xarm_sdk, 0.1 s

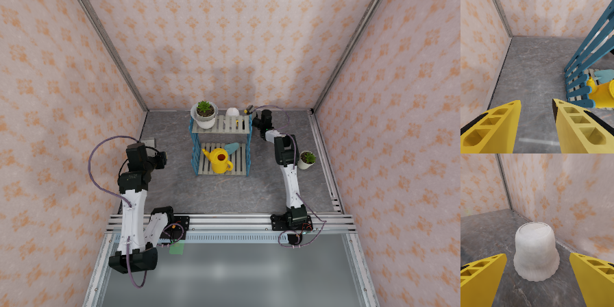R 630 -74 74, 57 81 -14, 81 -58 -3, 93. L 248 330 256, 76 7 -65, 10 -100 0, 44. Camera -160 -4 985, 50 0 -87, 0 -100 -1
right.set_servo_cartesian([629.6, -74.2, 73.7, -169.3, -81.9, 44.0])
right.set_gripper_position(850)
left.set_servo_cartesian([247.6, 330.0, 256.5, 179.9, -49.4, 5.7])
left.set_gripper_position(401)

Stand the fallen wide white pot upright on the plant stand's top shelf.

right.set_servo_cartesian([628.1, -65.7, 70.5, -169.0, -82.5, 45.6])
left.set_servo_cartesian([247.6, 330.1, 256.3, 179.9, -49.4, 5.7])
left.set_gripper_position(398)
